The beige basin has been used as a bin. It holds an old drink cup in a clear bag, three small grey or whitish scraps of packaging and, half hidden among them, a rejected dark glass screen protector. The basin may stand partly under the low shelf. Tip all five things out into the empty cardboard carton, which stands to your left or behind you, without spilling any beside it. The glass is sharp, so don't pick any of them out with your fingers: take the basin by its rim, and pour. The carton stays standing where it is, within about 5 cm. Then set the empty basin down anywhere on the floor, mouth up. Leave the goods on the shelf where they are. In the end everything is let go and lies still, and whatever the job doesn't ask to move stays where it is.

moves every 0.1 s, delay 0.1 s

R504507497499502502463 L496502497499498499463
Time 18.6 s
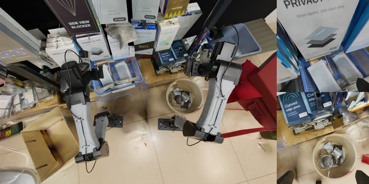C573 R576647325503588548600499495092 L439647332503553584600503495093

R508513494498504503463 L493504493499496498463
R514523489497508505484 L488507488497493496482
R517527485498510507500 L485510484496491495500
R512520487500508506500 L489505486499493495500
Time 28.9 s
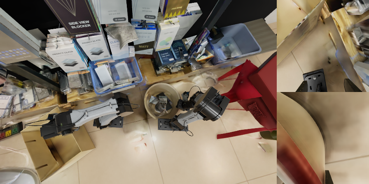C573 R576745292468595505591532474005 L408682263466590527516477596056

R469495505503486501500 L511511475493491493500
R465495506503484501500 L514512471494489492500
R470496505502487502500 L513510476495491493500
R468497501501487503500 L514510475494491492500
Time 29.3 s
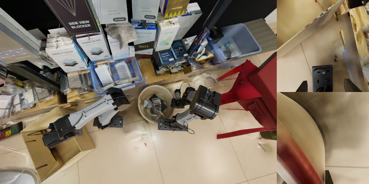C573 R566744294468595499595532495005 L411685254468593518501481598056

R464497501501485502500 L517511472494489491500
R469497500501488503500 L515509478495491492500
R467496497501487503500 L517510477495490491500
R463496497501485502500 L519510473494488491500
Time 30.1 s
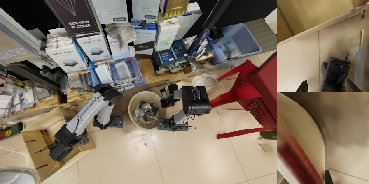C573 R546745292471595487590532530005 L419691239478597505473489595056

R469496492501488503500 L520510478495490491500
R466496489500486503500 L522511475495488490500
R469496490500488503500 L519509479495490491500
R469496488500487503500 L521510481495490491500
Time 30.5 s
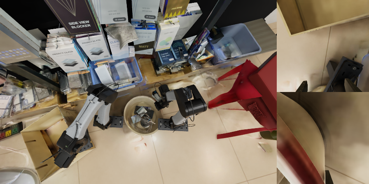C573 R535745287474595481581532549005 L424695231486599500458494591056

R466496486500486503500 L523511479495488491500
R468496487500487503500 L521510481496488491500
R468496483500489503500 L520511484497489491500
R466496480500489503500 L520512484496488491500
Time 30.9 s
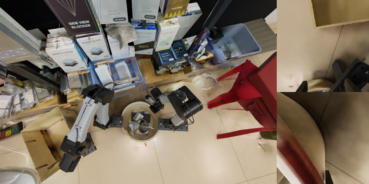C573 R528745282478595477573532561005 L429698225491599496449499586056

R463496475499488503500 L522513483496486490500
R466496471499490503500 L522514485497486490500
R467496469499492503500 L521514486497486490500
R469496467498494502500 L521514487497486490500
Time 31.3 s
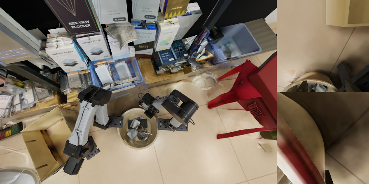C573 R519745273482595474560532573005 L433703220497600492439505579056

R477496476498498501500 L517510491497489491500
R479496474498501501500 L517512492497489491500
R477496470499502502500 L517514492496488491500
R476496463498501502500 L518517492497486490500
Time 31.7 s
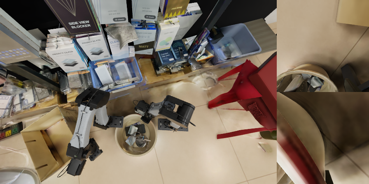C573 R513745263484595473554532578005 L437707217504599490432510573056

R483496472498503501500 L516512494498488492500
R487497471498506500500 L515514495497488491500
R487497466498507501500 L515517496496487491500
R488498459498508500500 L515521498497486490500
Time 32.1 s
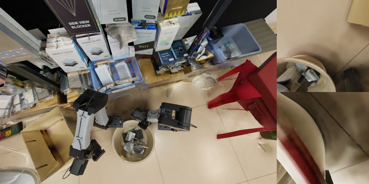C573 R507744251483595473551532580005 L440714215511599488425516564056

R494498469498509499500 L513515499498488491500
R494499469498510499500 L511513499497489491500
R492499466498511500500 L509513498496490492500
R491499463499511500500 L509514499496491492500
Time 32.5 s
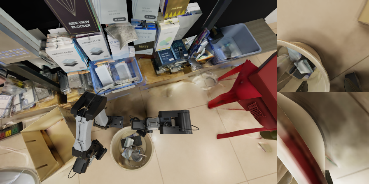C573 R505745241483595473552532579005 L442720215517598489420521556056

R493499470499511499500 L509511500497492492500
R490498476499511500500 L508509500497493492500
R486498480499511501500 L507508499497493493500
R485498481500509501500 L506507500497494493500
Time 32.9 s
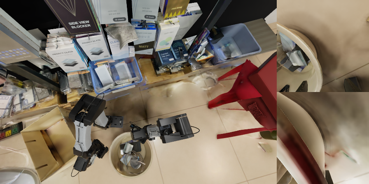C573 R505745230482595473558532575005 L444725216523597489417525550056

R485498484500508501500 L506505499497495494500
R485498486500507501500 L506503499497496494500
R487498490500506502500 L505501498497497495500
R487498491500506502500 L505501498497497495500
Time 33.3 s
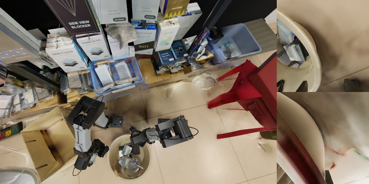C573 R504745226482595473560532573005 L444727216525596490416527547056

R487498491501505502500 L505502498497497495500
R486498489501505502500 L505503498497497495500
R486498489501505502500 L505503499497497495500
R487498492500504502500 L504501498497498495500
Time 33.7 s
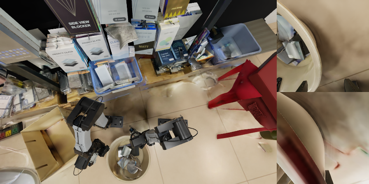C573 R503745223482595473562532572005 L444728217526596490415528545056

R488498495501504502500 L504499498498499495500
R489498497501503502500 L504498497498499496500
R489498497501503503500 L504497496497499496500
R489498498501503503500 L504497496497499496500
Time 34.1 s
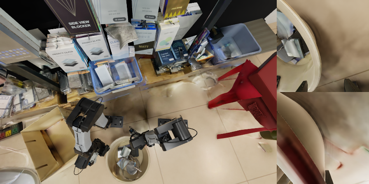C573 R503745222482595473563532571005 L444729217527596490415528544056

R490498498501503502500 L504497496497499496500
R490498498501503502500 L504497496497499496500
R490498498501503503500 L504497496497500496500
R489498498501503503500 L504497496497500496500
R490498499501503502500 L504497496497500496500
R490498499501503502500 L504497496497500496500
R490498499501503502500 L504497496497500496500
R490498499501503502500 L503498497498499497500
R490498499501503503500 L502498498
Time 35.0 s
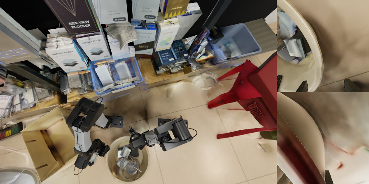C573 R503745222482595473563532571005 L445728216529595489415531544056

R490498499501503503500
R490498499501503502500
R490498499501502502500
R490498499501502502540 L505507495499498499500
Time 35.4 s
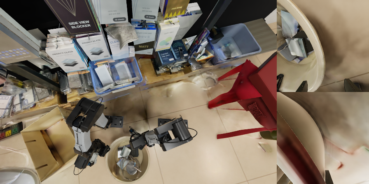C573 R503745222482595473563532571005 L446728216530595488415532543056

R490498499501502502540 L510514491499496499500
R495483503501502502521 L515521493501495499500
R499469508501502502500 L517523497503496499500
R497456509500502505500 L516523498504498499500
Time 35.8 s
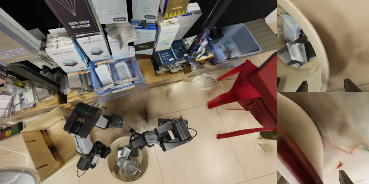C573 R504744223485596475564529571046 L447733212530594486413533537056

R490463504499501508500 L511516501504500499500
R497469511499503506500 L510517503504501499500
R506470519500504504500 L509521501
R510465524500505505500 L511526501503501499500
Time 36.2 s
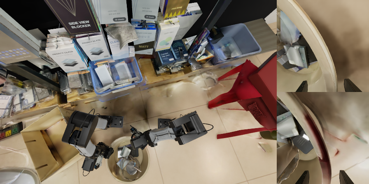C573 R506732226482595475566531568046 L451740210531594487413534535056

R507476518500503504500 L509519505504501499500
R513485521501505503500 L508514506504501500500
R521488527501507501500 L506511503
R526485532501509501500 L506513502
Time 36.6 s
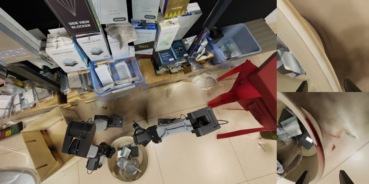C573 R510725231479595475569532565046 L453745210531594488413534536056

R517488524501506503500 L505511504503501500500
R508494513500502502500 L503507505503501500460
R505500506 L502503504502501500460
R505503504 L502502503501501500465
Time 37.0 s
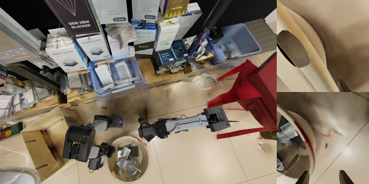C573 R514720238475594477573534560046 L454747210532594489413534536026

R504502503 L502502502501501500483
R504502503 L500503504502500502494
R504503503 L501502504502499501495
R504502503 L501502504502499501495
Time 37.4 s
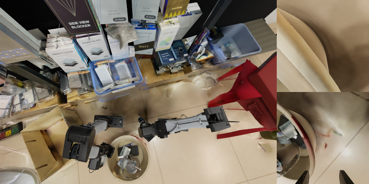C573 R515720238475594477573533560046 L454747210532594488414534537005

R504503503 L500502504
R504503503 L499497503501500501495
R504502503 L497491503501501501495
R504503503 L494480500500504502495
R504502503 L494468494498507500495
R504503503 L493458486495510499495
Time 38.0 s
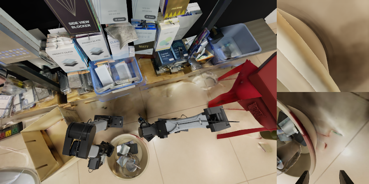C573 R515720238475594477573533560046 L452745214528596493413529540005

R504503503 L493452478492512498495
R504503503 L495454470489511497495
R504503503 L493451468488512497495
R504503503 L492448471489513496495
